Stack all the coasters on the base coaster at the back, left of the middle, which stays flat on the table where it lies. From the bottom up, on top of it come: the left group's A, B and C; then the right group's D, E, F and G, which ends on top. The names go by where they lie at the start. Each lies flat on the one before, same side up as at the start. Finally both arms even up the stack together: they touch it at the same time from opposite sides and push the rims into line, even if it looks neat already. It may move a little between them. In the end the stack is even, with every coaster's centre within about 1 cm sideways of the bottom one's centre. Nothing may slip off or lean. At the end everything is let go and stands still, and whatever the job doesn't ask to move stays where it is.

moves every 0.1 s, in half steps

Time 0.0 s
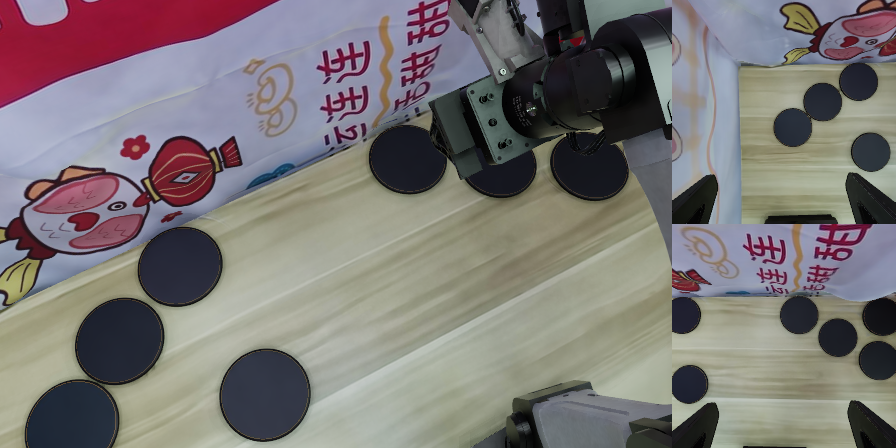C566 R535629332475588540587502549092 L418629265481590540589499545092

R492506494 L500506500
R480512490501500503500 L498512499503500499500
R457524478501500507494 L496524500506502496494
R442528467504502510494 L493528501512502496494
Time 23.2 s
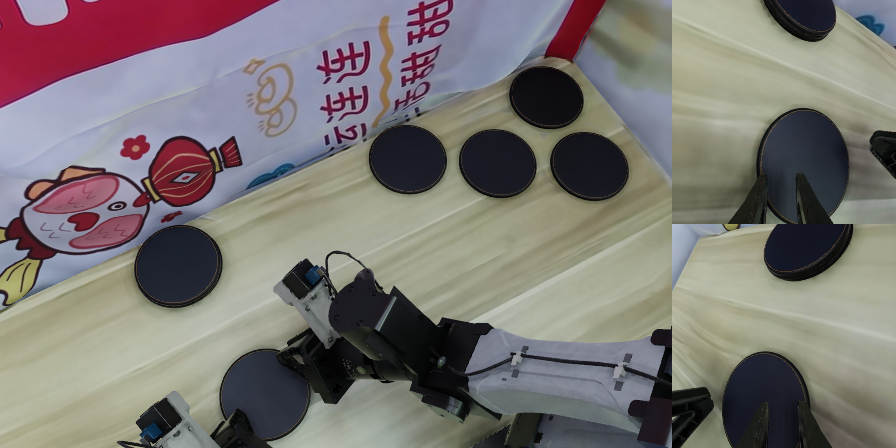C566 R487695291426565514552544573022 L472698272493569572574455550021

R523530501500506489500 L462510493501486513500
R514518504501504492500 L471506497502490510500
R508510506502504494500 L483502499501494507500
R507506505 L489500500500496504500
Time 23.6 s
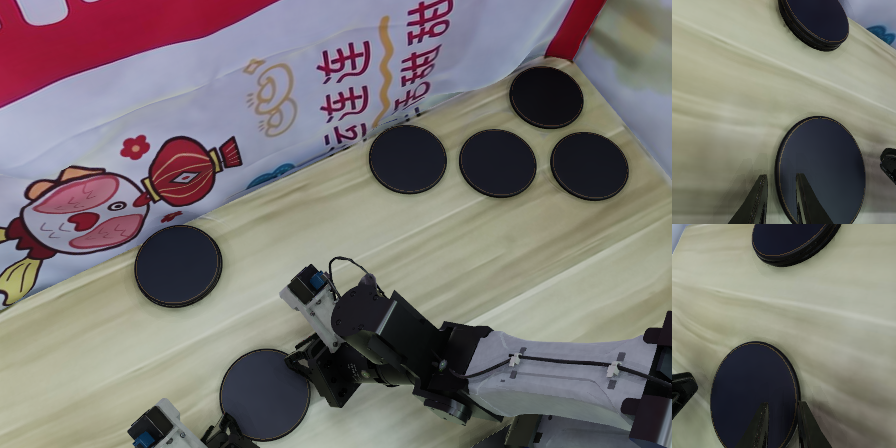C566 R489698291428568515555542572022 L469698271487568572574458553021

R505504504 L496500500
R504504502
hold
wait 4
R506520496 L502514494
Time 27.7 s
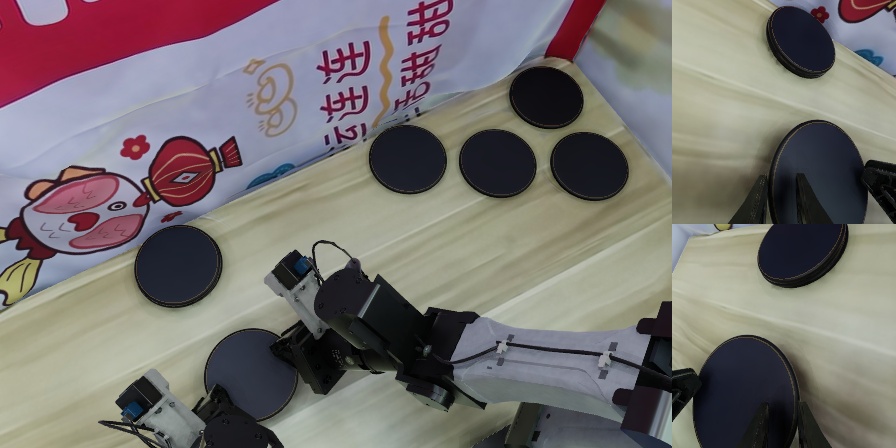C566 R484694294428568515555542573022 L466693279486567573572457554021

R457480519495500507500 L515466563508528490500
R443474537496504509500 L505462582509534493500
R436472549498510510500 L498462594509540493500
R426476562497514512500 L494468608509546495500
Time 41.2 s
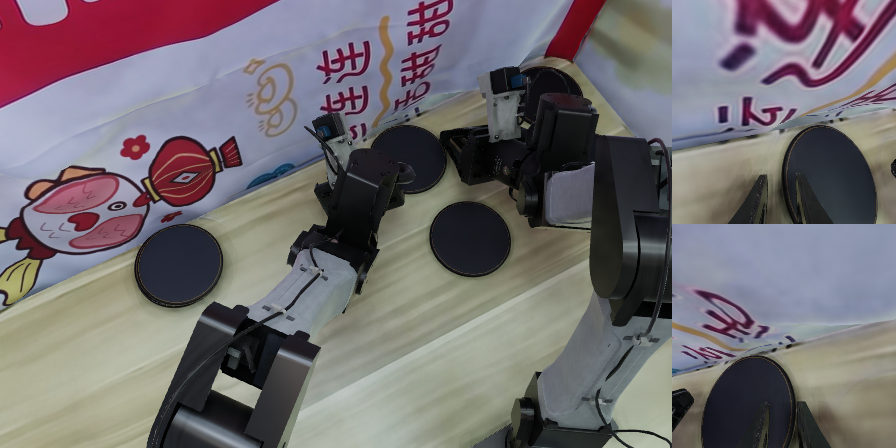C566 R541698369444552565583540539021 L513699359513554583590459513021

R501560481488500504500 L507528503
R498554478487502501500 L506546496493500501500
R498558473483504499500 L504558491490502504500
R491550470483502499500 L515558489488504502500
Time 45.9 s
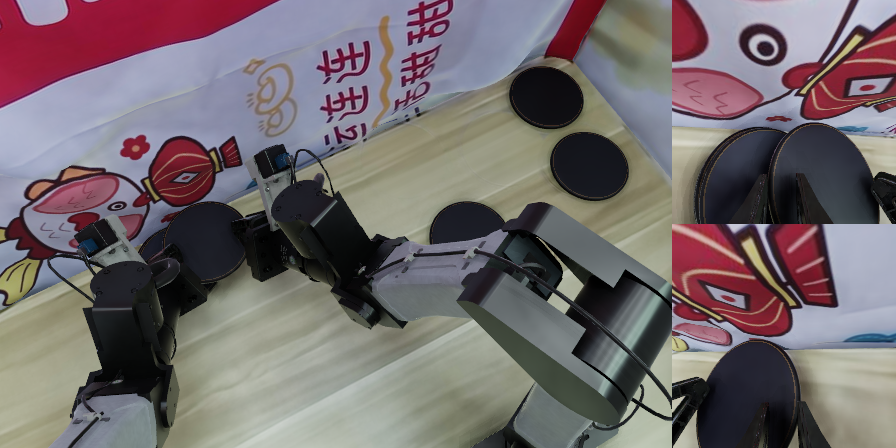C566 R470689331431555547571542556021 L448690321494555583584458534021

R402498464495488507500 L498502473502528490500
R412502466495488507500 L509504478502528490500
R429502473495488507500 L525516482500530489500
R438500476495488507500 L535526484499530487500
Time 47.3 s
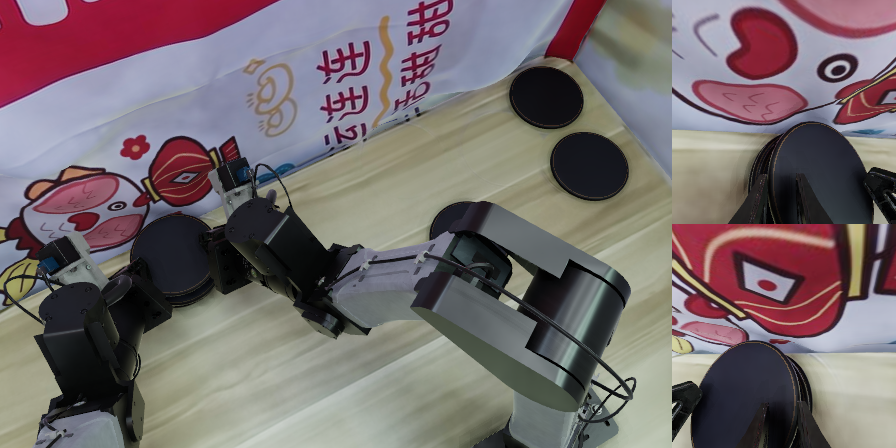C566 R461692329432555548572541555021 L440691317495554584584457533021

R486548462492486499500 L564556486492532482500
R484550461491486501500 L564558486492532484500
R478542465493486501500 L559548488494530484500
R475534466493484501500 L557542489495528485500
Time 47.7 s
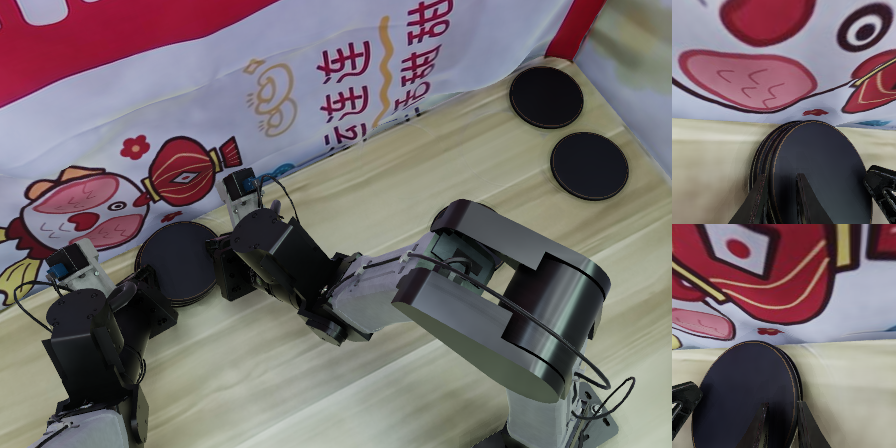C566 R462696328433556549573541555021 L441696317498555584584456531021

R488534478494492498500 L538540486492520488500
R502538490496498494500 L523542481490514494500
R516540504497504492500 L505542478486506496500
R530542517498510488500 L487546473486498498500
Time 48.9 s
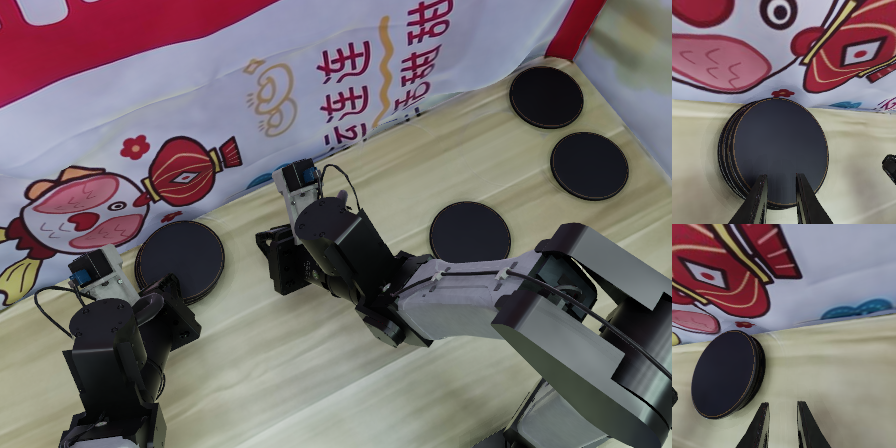C566 R483691329435557550576542550021 L454691312503557582586457526021

R659514525496496490500 L627524507487490501500
R652514516497490492500 L622516520488484502500
R644506513498484495500 L618508534493482501500
R641504511500480496500 L618508539495480502500
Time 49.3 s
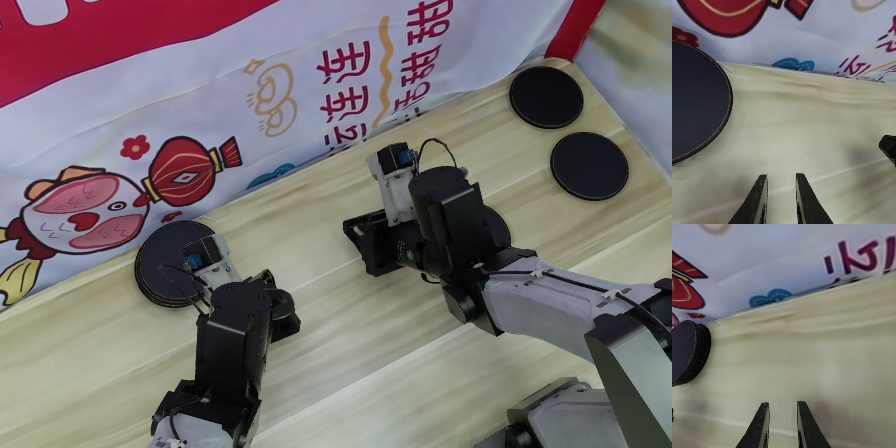C566 R510692333439563548579543545021 L482692314508561579588458524021

R638502512502478496500 L621510537495480502500
R634498511505474498500 L623510538493482501500
R632486522511474500500 L625508539496482500500
R631474539522472500500 L628508542498484499500
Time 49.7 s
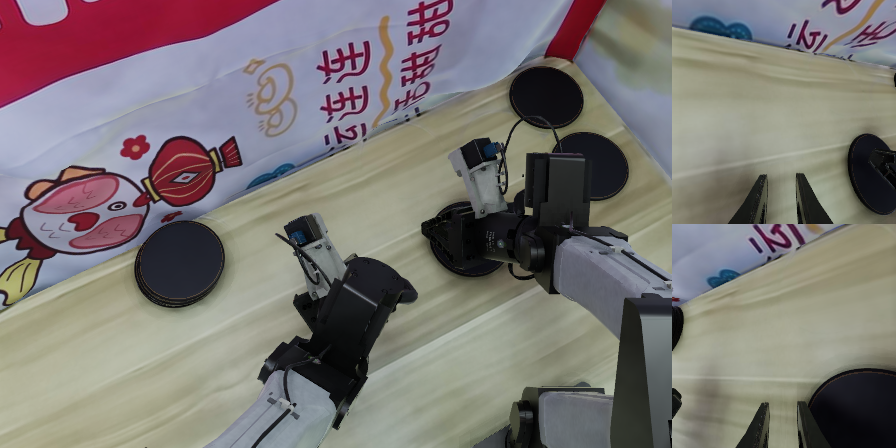C566 R535694333437567539577548541021 L510692319508564576587458525021

R625484539522474498500 L616512538498484499500
R620492535524476495500 L601520533496486500500
R600502531522478494500 L572528530495486502500
R584514526521482491500 L556536528497486503500
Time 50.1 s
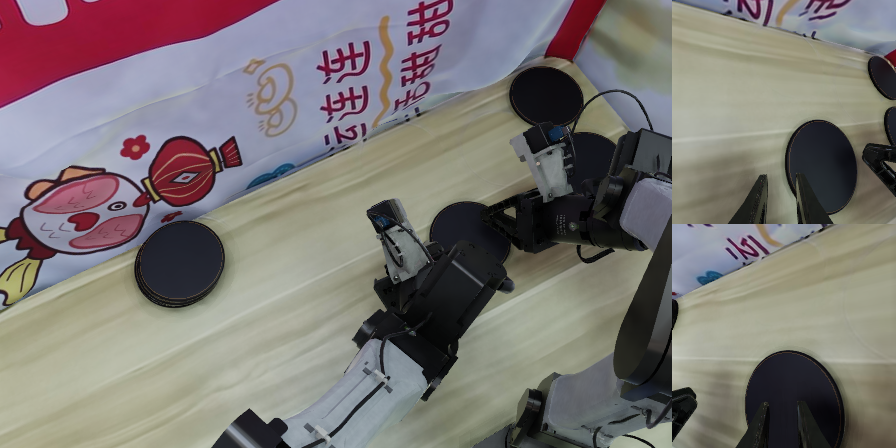C566 R553694338434566536574548548021 L531692323510565575586457526021

R555522519518486492500 L526542522498486504500
R536526508513490495500 L506546516498488506500
R522518505507494499500 L486538512497490507500
R519512506 L481528514499490508500
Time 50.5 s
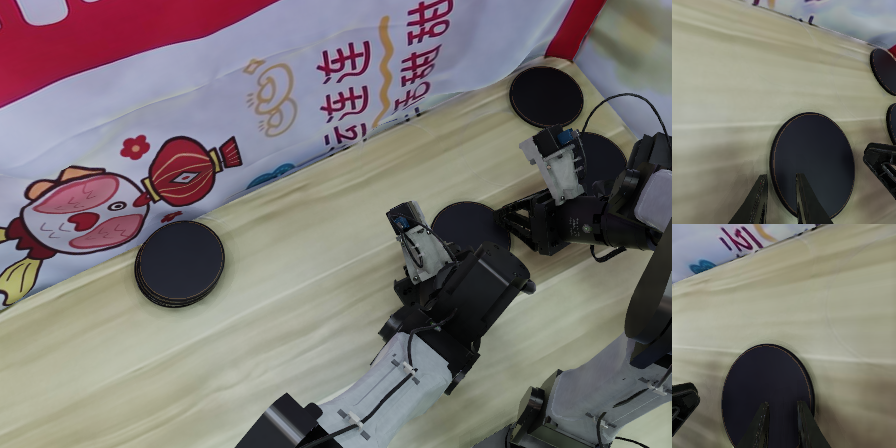C566 R556697338433565536572544554021 L535696324509566575585457528021

R518506508 L482520512500492506500
R518504508 L482518512500492506500
R518504508 L482520512499492508500
R518506508 L482520512499492508500
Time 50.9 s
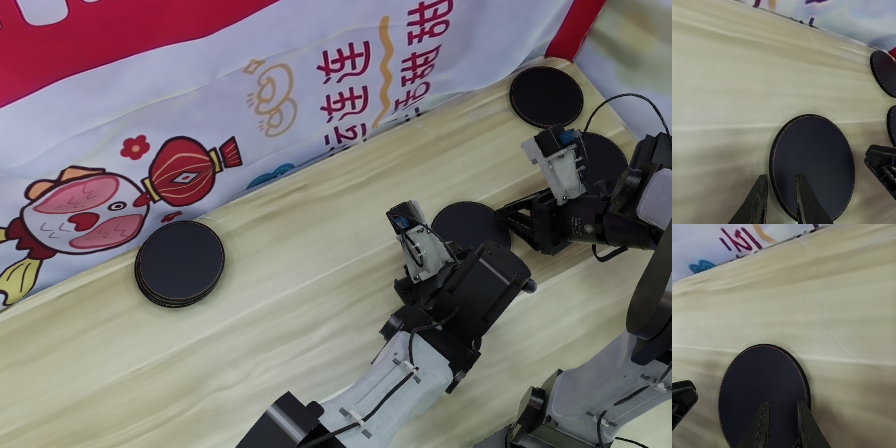C566 R557697339433565537572543555021 L535697325508566575585457529021

R514504504 L484518508500494506500
R506504500 L485512505498496504500
R504500502 L490506502
L493504501
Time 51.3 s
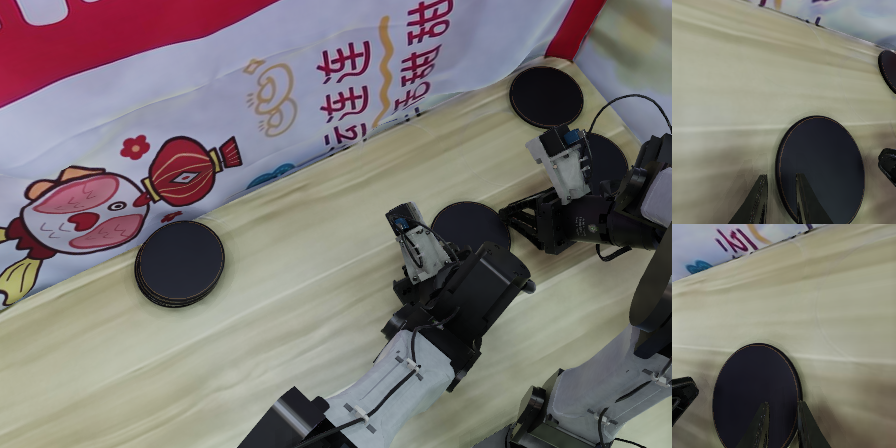C566 R558697339433565537572543555021 L535698325506566575586458530021

L495504502
L495504502
L495502502
L497500503
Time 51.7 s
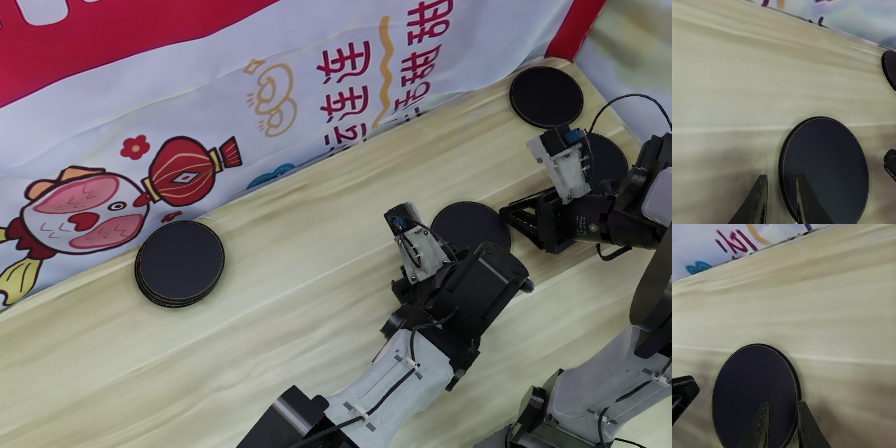C566 R559697339433565537572543555021 L534699325505566575586459531021

hold
hold
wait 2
R498526495497500501500 L507510499
R498552488495500502500 L513522499501500503500
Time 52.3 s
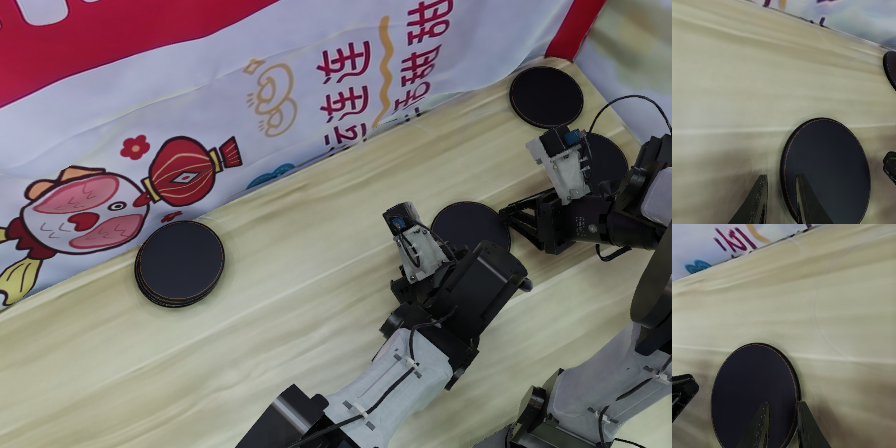C566 R559699340433565537572543554021 L534700326504567574586459531021

R495552485 L513526499
R491540481 L511522500
R488530478494498498500 L510518498500502500500
R488538471489498495500 L510532491496502500500
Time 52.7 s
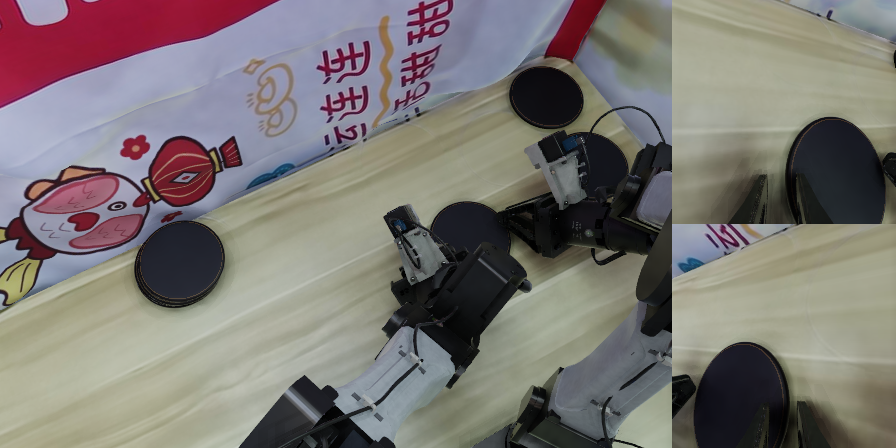C566 R559702340432563538571544555021 L534702326503567575586460532021

R483532467488498493500 L518536488493504501500
R478526465489498489500 L523542486491506501500
R478526460488498493500 L529538482490510498500
R474524459484496496500 L534534475490512498500
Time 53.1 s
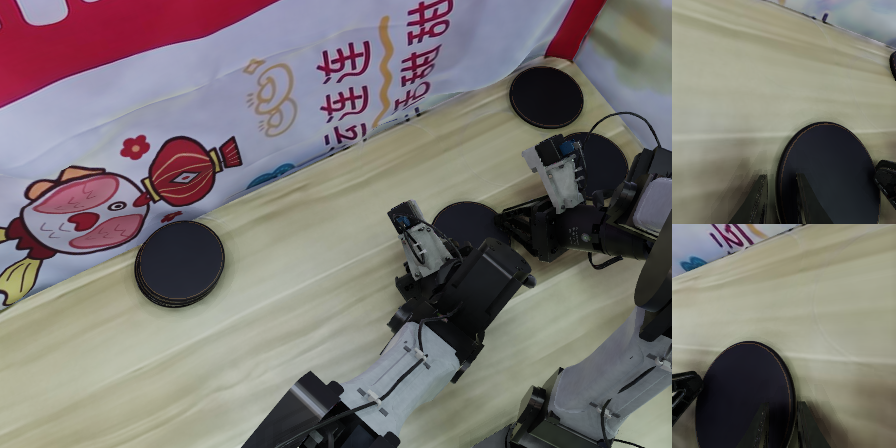C566 R558702339432562539571543556021 L535702328503566575585459532021

R472522462485496500500 L540522476492514494500
R468520463486496503500 L549512477493516491500
R471498475490496502500 L546458484502514486500
R473476487495496502500 L544404494508512480500
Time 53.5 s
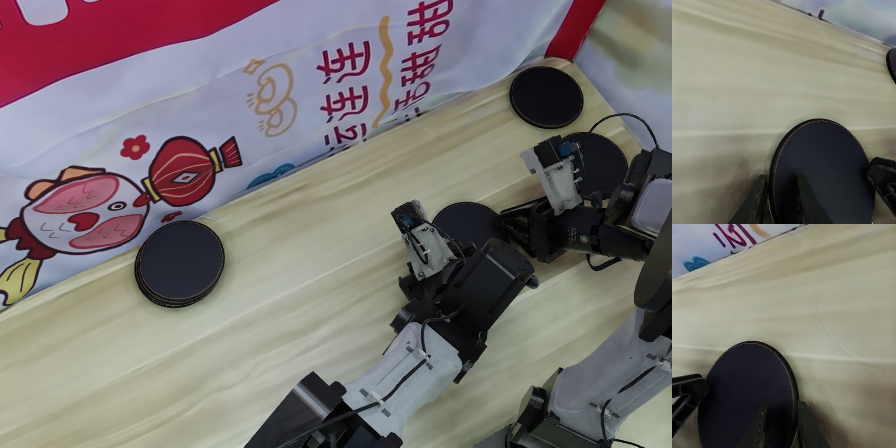C566 R557702338431562538571544556021 L536702328504566575586459532021

R465470479495496502500 L528412484505512483500
R460464477497496503500 L516420478502512484500
R454472470492496503500 L510430476502512486500
R448482463489496506500 L504448474499512487500
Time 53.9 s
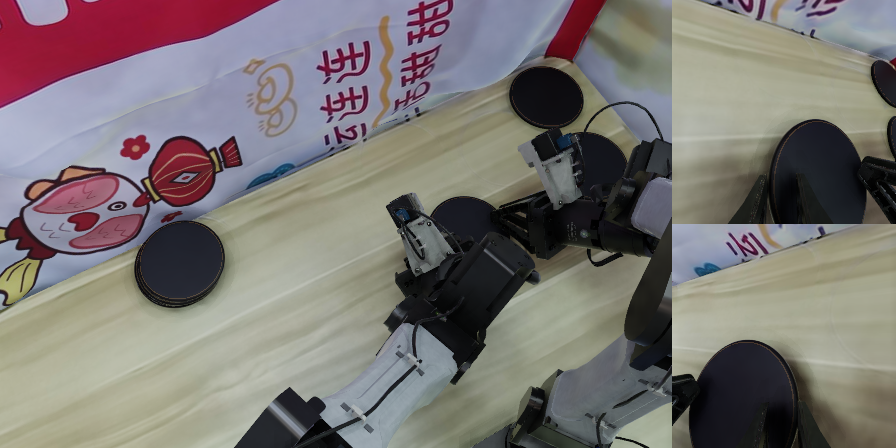C566 R555696338432562539571542557021 L534695327505565576585457531021

R454492466489496506500 L507460477498514488500
R457494467489496506500 L511464479498514488500
R465498470491498507500 L518466482498514488500
R468500472491498505500 L523470481500514489500
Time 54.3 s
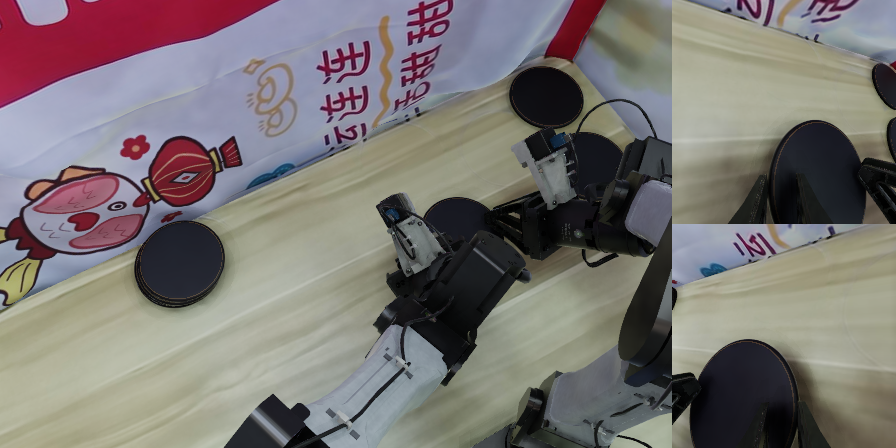C566 R553695337432563538571543556021 L532693326505566575584457532021

R470502472491496505500 L525472482500514489500
R471502475493496506500 L527472483500514489500
R471502477493496506500 L526470485502514490500
R471502477493496506500 L526470485502514490500
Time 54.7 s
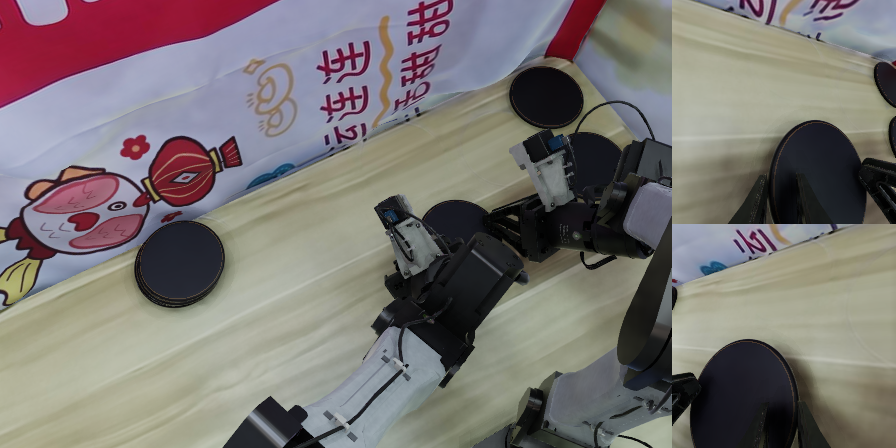C566 R552695336432564537571544555021 L531693325505566575585458532021

R475500481495496507500 L529470488502512490500
R480500485495496507500 L532474492502512490500
R480500485497496507500 L532482492500512489500
R480500485497496507500 L532484492500510489500
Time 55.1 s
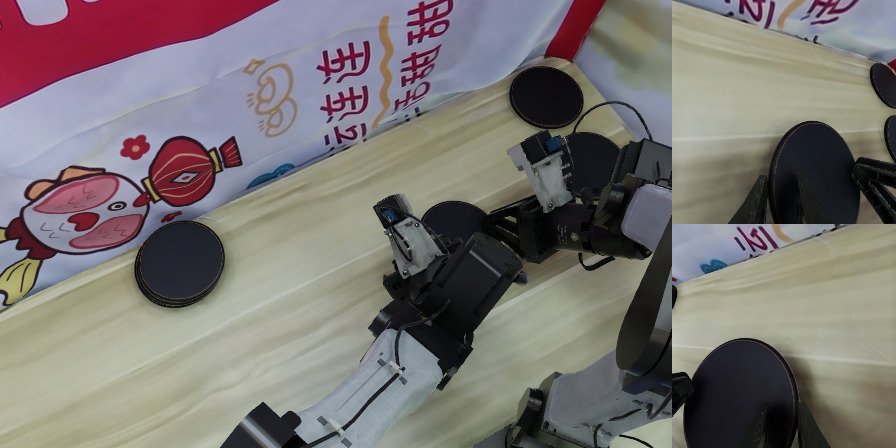C566 R552695335433564537571543555021 L531692325506566575585457531021

R480500485497496507500 L532484492500510489500
R476500490498498506500 L523492497501510492500
R472500495 L513498499501508492500
R451496493500498506500 L494496498501508492500
R432490487498498510500 L477494493500510494500
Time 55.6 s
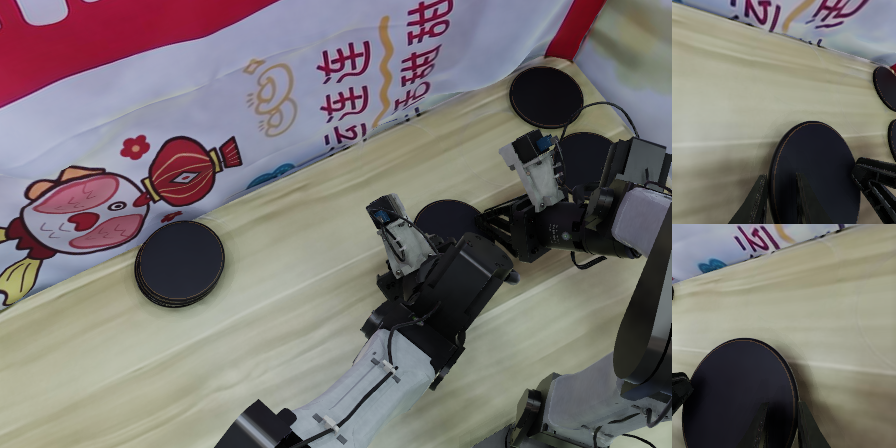C566 R548696336434565537572541556021 L528693325505565576584457532021

R406484480497496512500 L453488487500510494500
R391480476494498515500 L441484486500512494500
R375478472489498515500 L426484484500514494500
R368478469487500516500 L420484484500516494500
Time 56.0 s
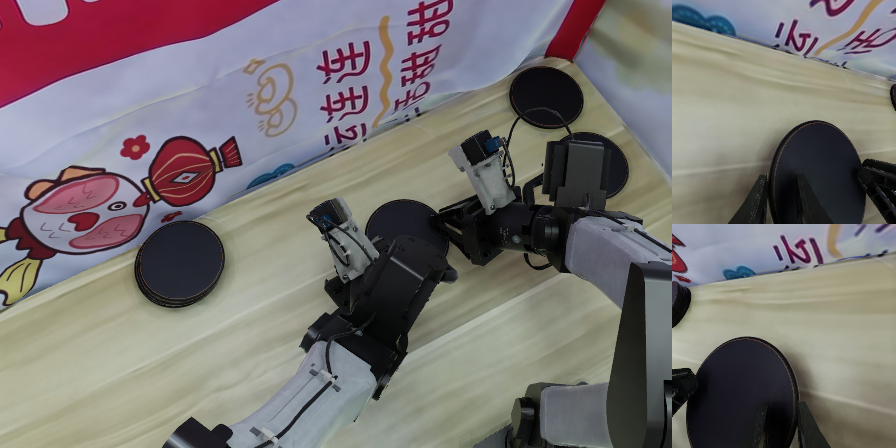C566 R532693335432563538569538562021 L511691324503565576584456533021

R363478469485502515500 L418486483500518496500
R366480468481504514500 L423486483500520496500
R362472482483504515500 L427486483500522494500
R357464495488504514500 L431486484501524492500
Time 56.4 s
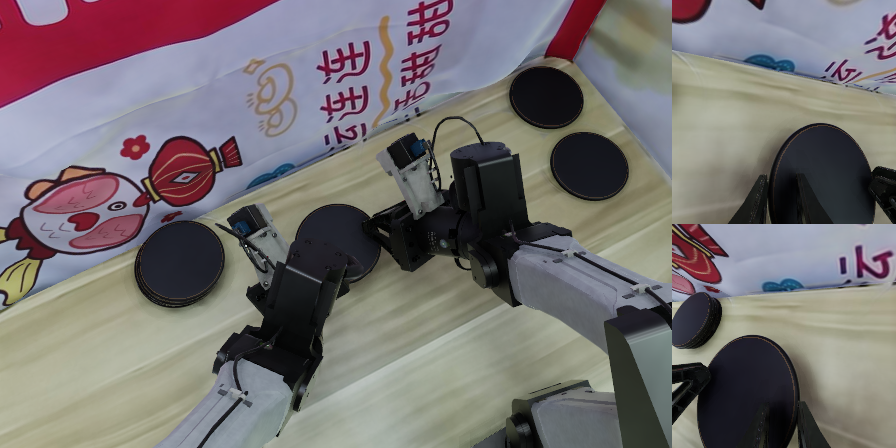C566 R510690331430562535567540562021 L489690322501565576583458536021

R356462496492504514500 L433486483501526492500
R353462499495504513500 L435488484503526493500
R354462496495506511500 L440490484503528493500
R353462495495506511500 L442494484501530492500
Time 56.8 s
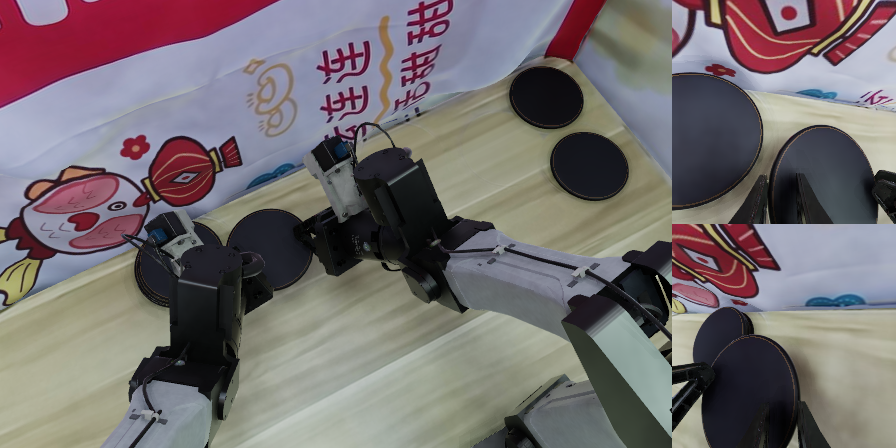C566 R488688329430563533567542561021 L467689319499565576583458537021

R354462496499504513500 L445494486501530492500
R356460496501504513500 L452494486504532491500
R370464495501502513500 L466504488502532490500
R380466497503502514500 L478514491500532489500
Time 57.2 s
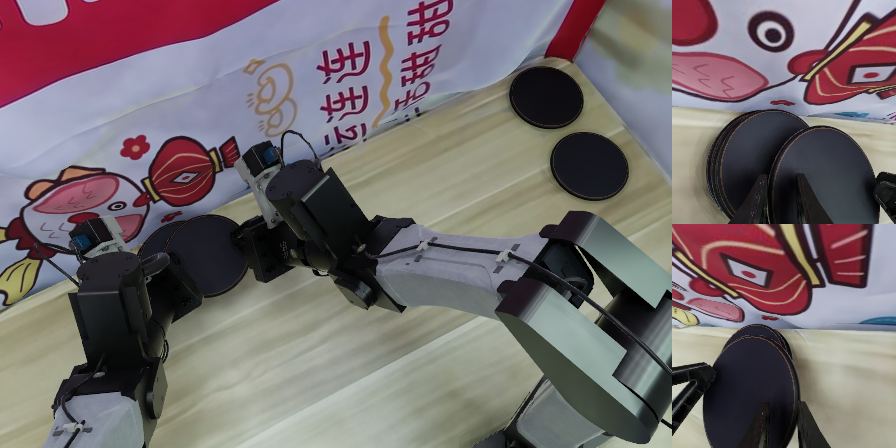C566 R470687327431564533568543559021 L449688318499565576583458537021

R397468498503502514500 L495516496500532489500
R406472498503500514500 L506520500500530489500
R422472500505500515500 L523524501498530488500
R433472500505498515500 L534526501499528487500
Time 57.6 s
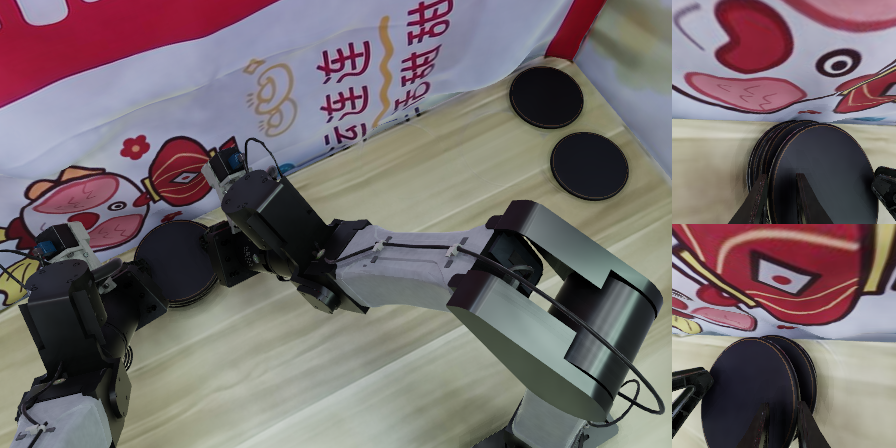C566 R462689326432565535570543557021 L441690316501565576584458535021

R445466501505496515500 L543518505501526487500
R451462499505496515500 L550514506501524487500
R453460498505494515500 L550512504499524487500
R453462498505494515500 L550514504499522487500
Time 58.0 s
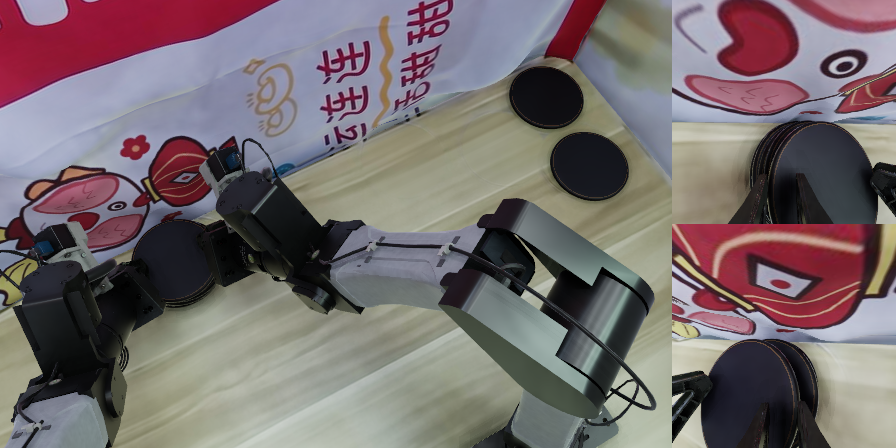C566 R461689327433564536571543556021 L440690317502565576584458534021

R452462495505492515500 L550514504498522488500
R452462495505492515500 L550514504498522488500
R452462495505492515500 L549514503498522488500
R452462495505492515500 L549514503498522488500
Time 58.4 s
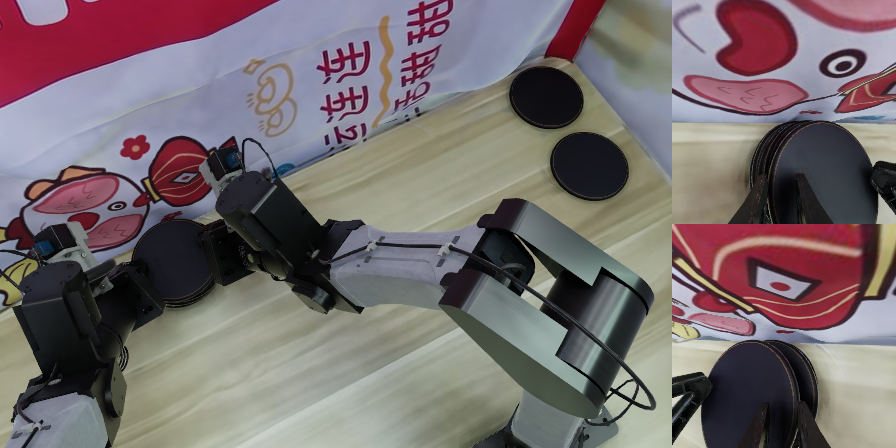C566 R461689327433564536571543556021 L440690317502565576584458533021

R453470504505492515500 L552504520504524486500
R452478512505492515500 L554494538507528483500
R461502501502492512500 L557516524502528484500
R472522488499490508500 L565534505501528483500
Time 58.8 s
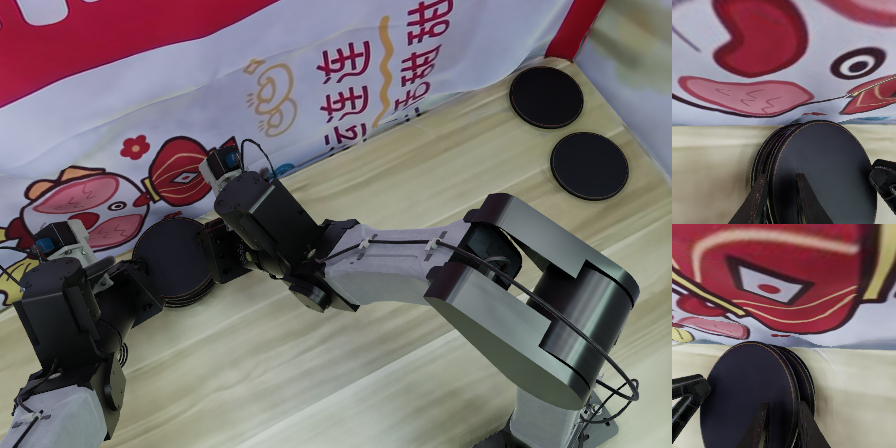C566 R460691329433564538572542556021 L440692318503565576584458533021

R475520483499490508500 L567534500501528483500
R476518479497488507500 L569536496499528482500
R488516493498494504500 L551536493495520487500
R497512507502500501500 L532534492495512491500
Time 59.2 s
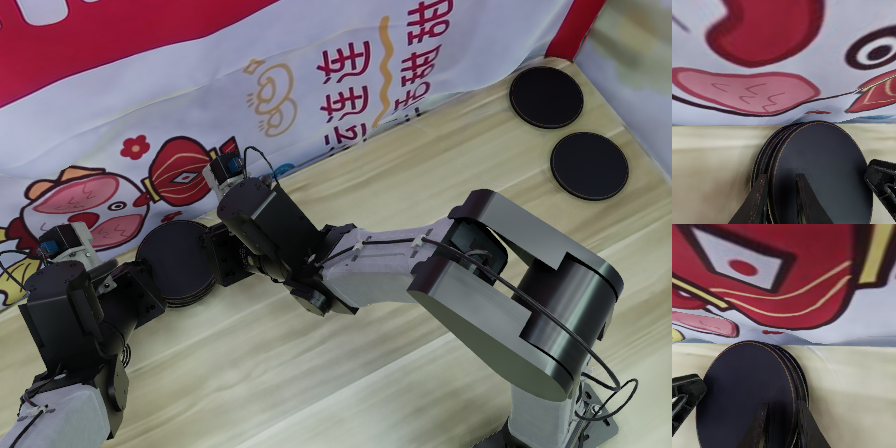C566 R460695329434564538572542555021 L440695318504564576584457532021

R509508521504508500500 L512530488493506495500
R522510535506514496500 L494534482491498501500
R525494539509514499500 L489522480493498501500
R528478542513514501500 L482512480495498502500
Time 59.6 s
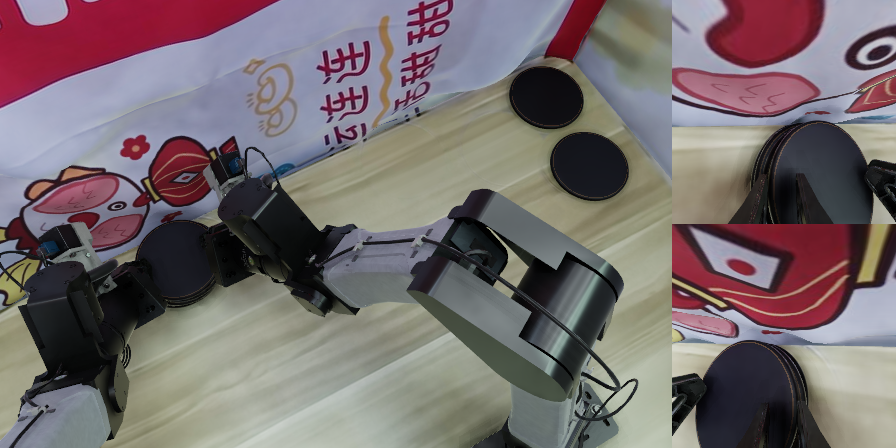C566 R461695329434564538572542555021 L440695318504564577585457532021

R540466534511512500500 L486494470
R554454527511512500500 L491478459
R578444526514510502500 L521472461497502503500
R598444530517508501500 L544476466498502506500
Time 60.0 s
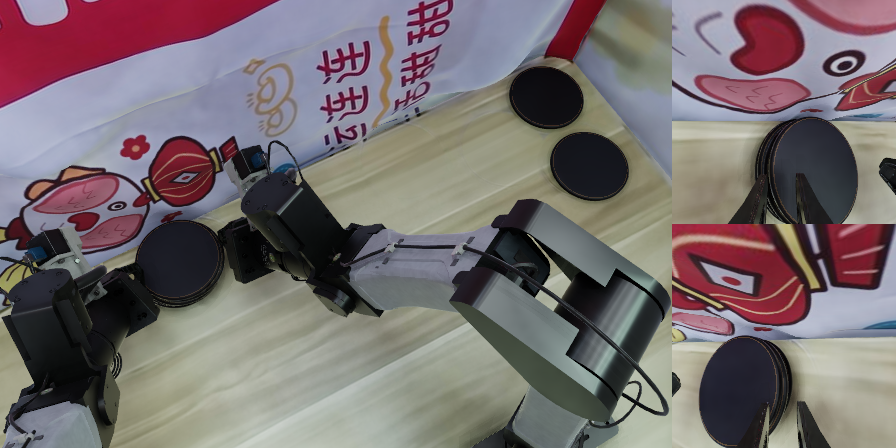C566 R469690330435564541574542553021 L440689315504563577585457531021

R637466546519508495509 L583498478494504504500
R656482557522504494509 L612514492490504502500
R672498561523500492511 L625526502490502502500
R672502556525492493507 L625526507490498502500
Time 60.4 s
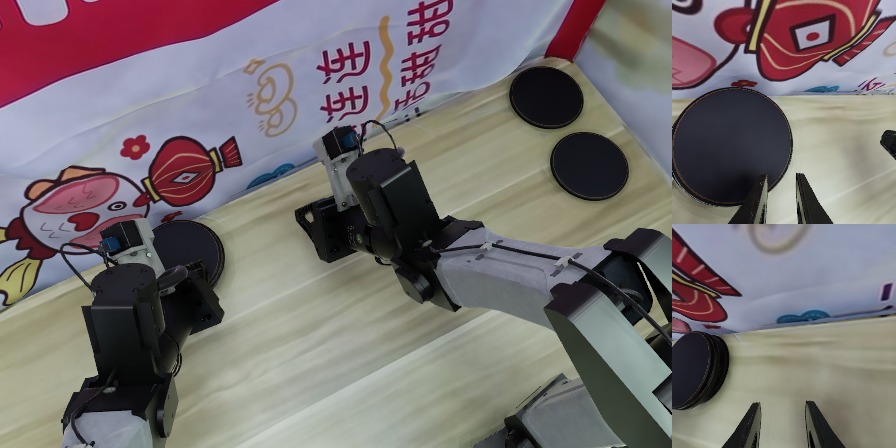C566 R497690337439563547578538550034 L463687315513563576588458520021

R668500550526488494510 L622526514493496501500
R663496546528482494507 L619522526493494501500
R660496543528480494510 L622512536497494503500
R658496542528478494507 L623508538499494502500
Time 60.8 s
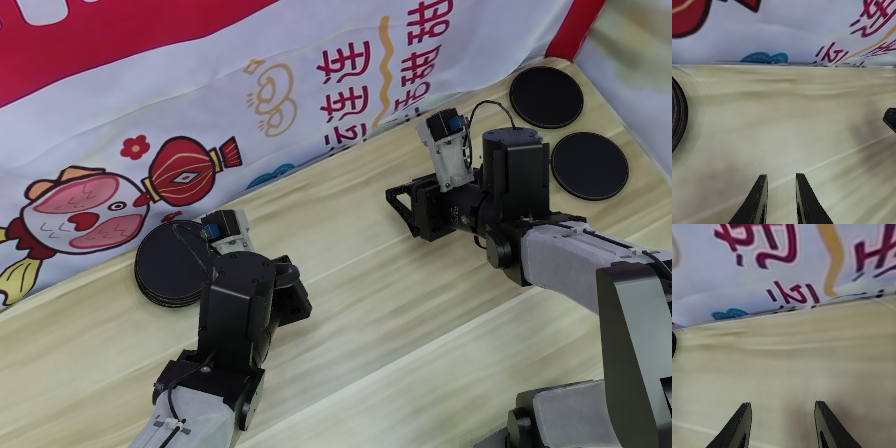C566 R527692345439561551578535551047 L488688318519565574589457514021

R655498545530476495510 L624512535497494503500
R656490558535476495507 L624518535497494503500
R664482569542478492510 L626516535498494504500
R672482572546480489507 L627518533498496504500
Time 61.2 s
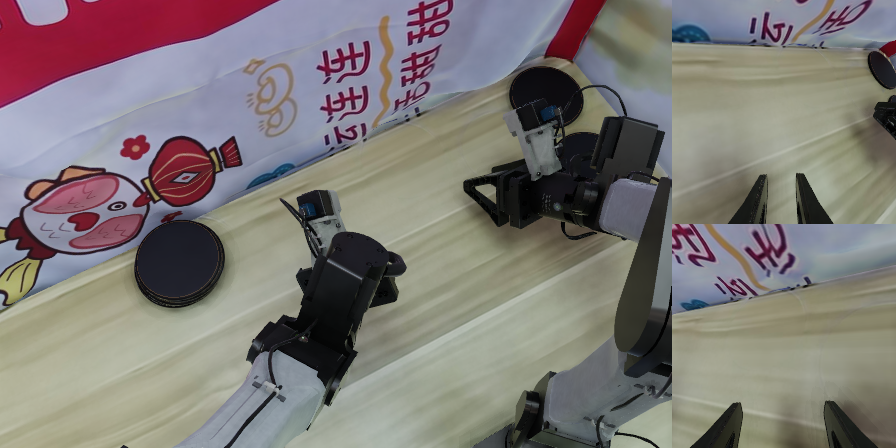C566 R554694351436558550575537555060 L513688323524565572590457509021

R672486570547482487509 L621520531498496504500
R671490567546484484506 L620520530498496504500
R657494561544486484507 L606522527498496506500
R646498556541488480505 L593522526500494506500
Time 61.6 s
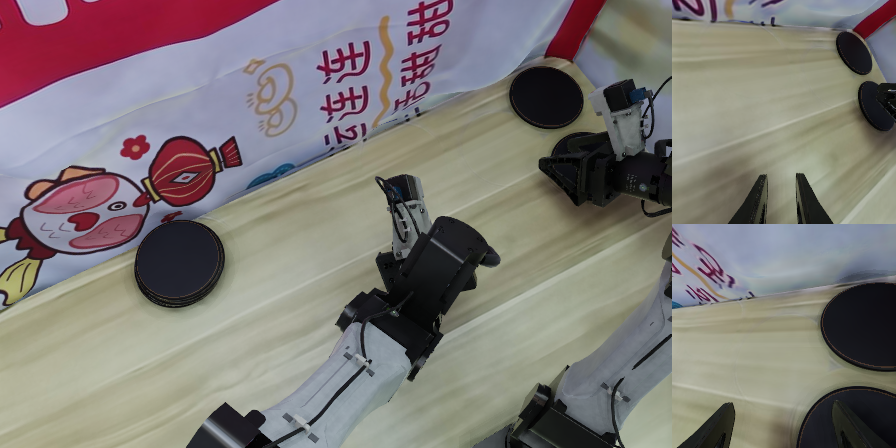C566 R579694361434551555573530561070 L536689326528566570590457505021

R616508549534490482505 L569526522500494504500
R597518543528492484500 L554532520500494504500
R565526531521494487500 L527538513500492506500
R545530523515496489500 L511540511499492508500
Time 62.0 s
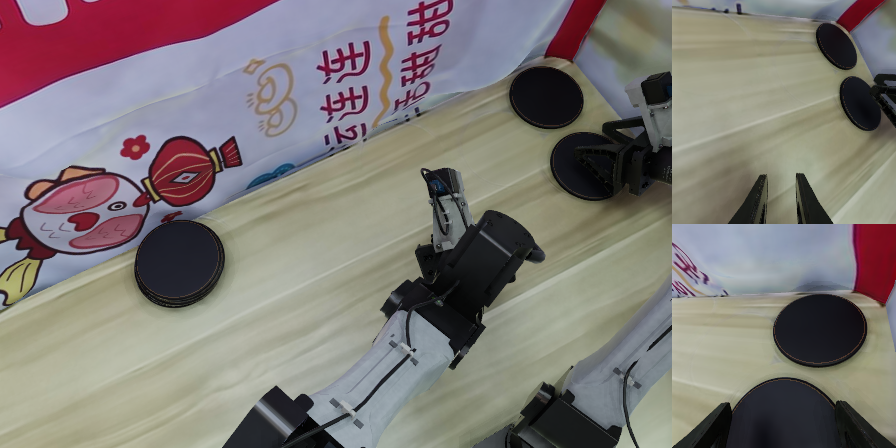C566 R591697367433547557572520567074 L546691328529565570590456503021

R531522515510498491500 L500534506499490508500
R527512509508500492500 L495528507500490506500
R527506509508502492500 L495524507500492506500
R526506506505502493500 L495524507500492506500
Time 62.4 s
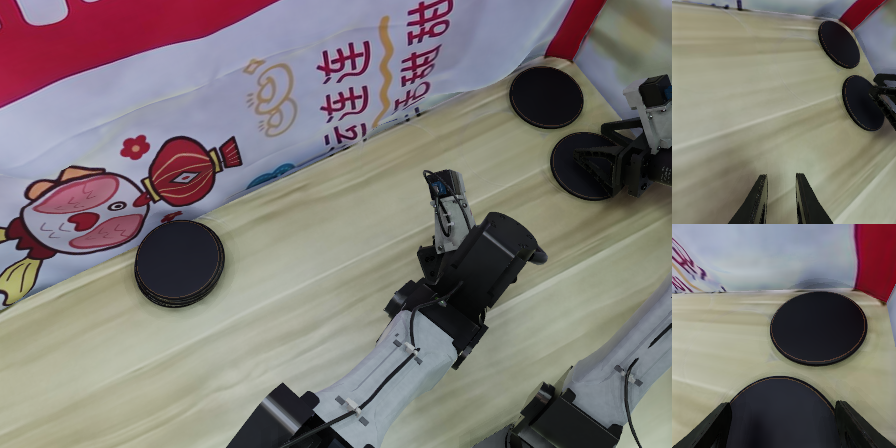C566 R591698367433547557571519568074 L546691329529565570590456504021

R527506507505502493500 L493524506500492506500
R526506506505502493500 L493524506500492506500
R522506505504502495500 L495522502498494506500
R514506502 L497512501
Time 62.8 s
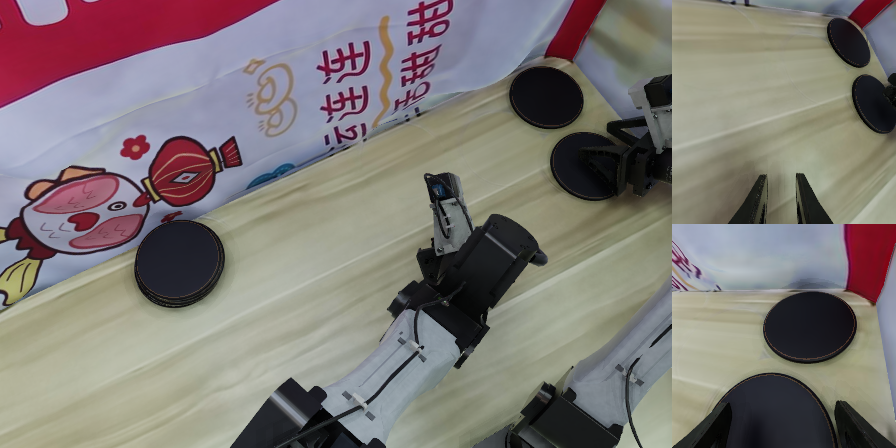C566 R593699368434547558572517568074 L546694329525567570591458507021

R508506501 L499502502
R504502502
hold
hold
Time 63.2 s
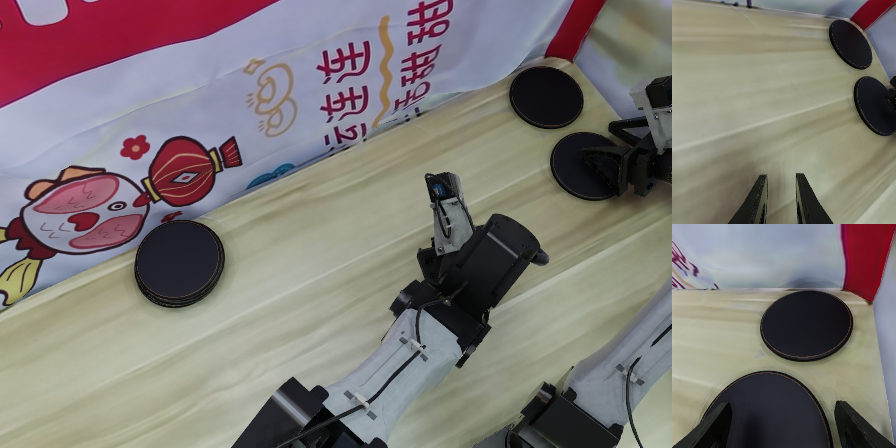C566 R594699368434547559572516568074 L545694329525567571591459507021

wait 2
R510512498
R519522497499502497500
R511534489496502498500
R500540485492500499500
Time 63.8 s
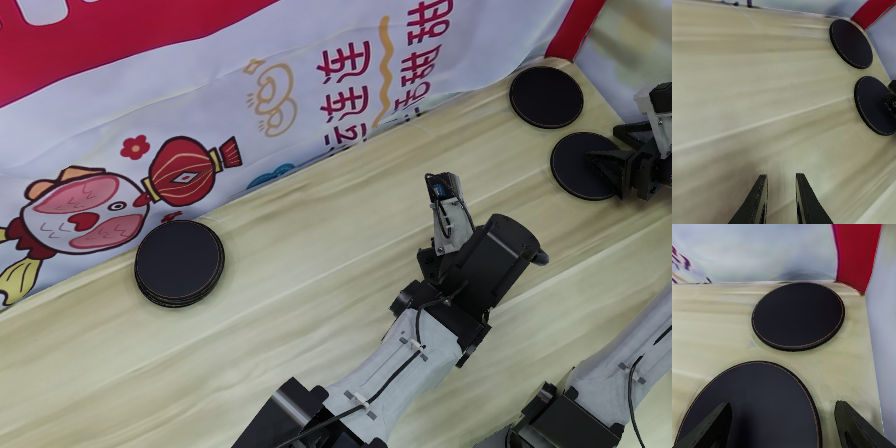C566 R596702368435547560573515567074 L545694329525567570591459507021

R492538484489500500500
R489544480487500501500
R485524479490500498500
R482504475492500494500
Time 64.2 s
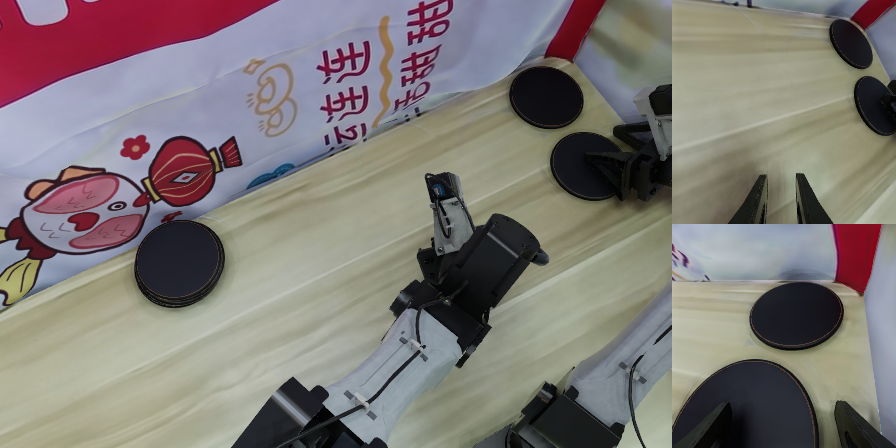C566 R597702368435546560572513568074 L545694329525567570591459507021

R470506468491500496500
R460508462488500497500
R449508457487500499500
R439508453487500501500
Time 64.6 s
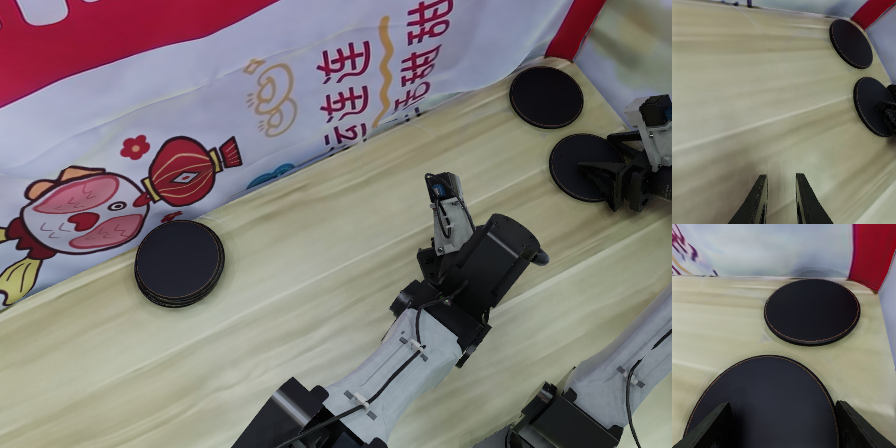C566 R593702364436547561573510568074 L545694329525567570591459507021

R432510446484500502500
R422510442484500502500
R414510436484500502500
R409512432481500503500
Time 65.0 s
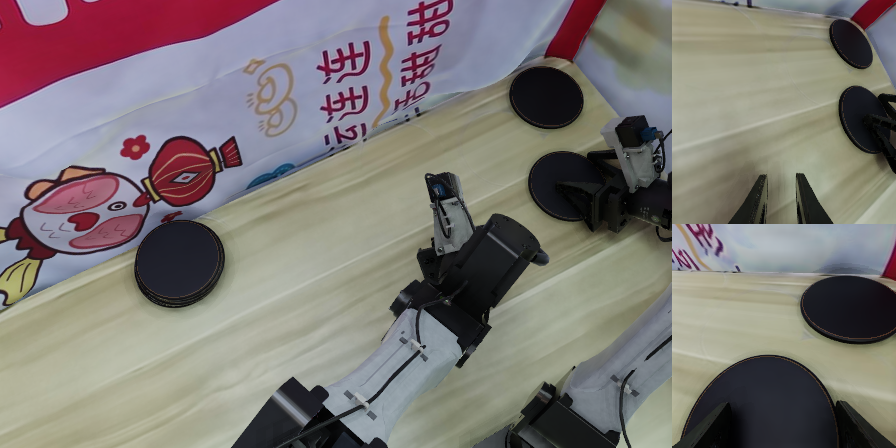C566 R584703356437547561573509568074 L545694329525567570591459507021

R409512427481502503500
R409514427481502503500
R413512429481502503500
R416512430482502506500
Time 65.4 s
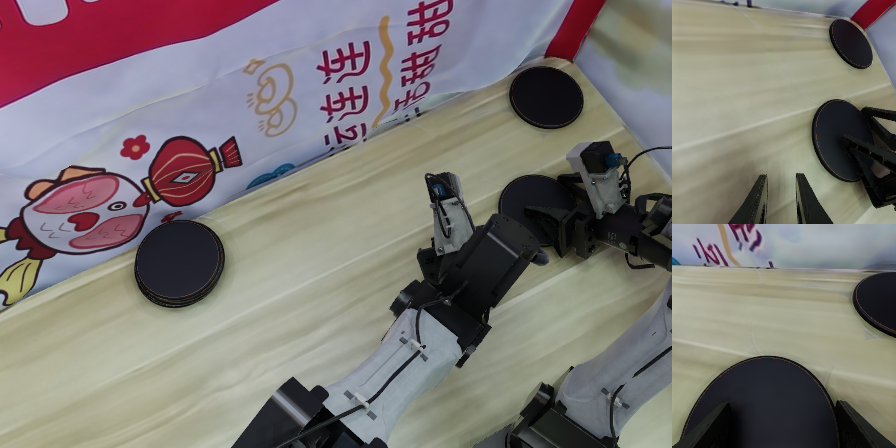C566 R572703347437548561572509569074 L545694329525567570591459507021

R427512437482504506500
R434512444482504506500
R448512454482504506500
R457512463483502504500
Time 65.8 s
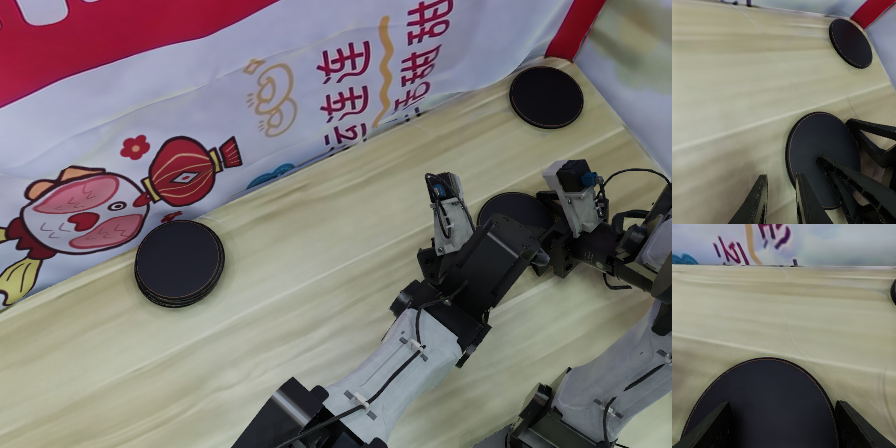C566 R565703341437548561573510568074 L546694329525567570591459507021

R483492489492502503500
R502474512500502500500
R513460516498504499500 L500504500
R522446516496506498500 L502508501
